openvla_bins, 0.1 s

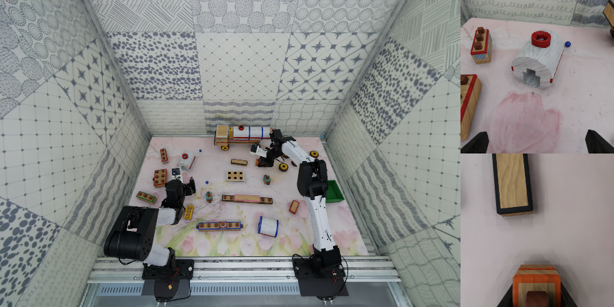R 173 54 1082, -48 44 76, 27 -75 60, 31. L -240 135 940, -9 -43 90, 99 -11 4, 87. Camera 894, 0 -63 -78

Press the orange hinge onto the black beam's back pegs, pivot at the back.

128 122 119 132 127 128 0 128 128 128 128 128 128 255
